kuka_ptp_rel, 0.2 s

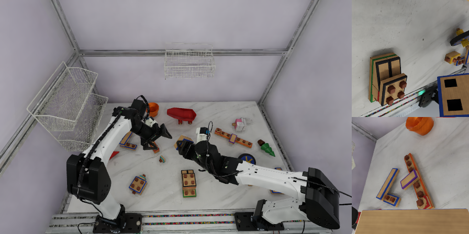R joints 57 78 48 4 20 57, 275 16 209, 74 52 -42, 14 -73 -67, 63. L joints -15 94 85 -70 41 -32, 289 112 210, -4 -66 -75, 21 -74 64, 87. Camera -127 62 878, 65 -1 -76, -2 -100 0

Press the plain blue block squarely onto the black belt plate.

R: PTP_REL {A1 -0.34, A2 3.58, A3 7.82, A4 -11.75, A5 -3.45, A6 -0.61}
R: GRIP(21.9)
L: PTP_REL {A1 1.84, A2 -5.41, A3 -3.94, A4 2.92, A5 -5.83, A6 -0.09}
L: GRIP(87.3)
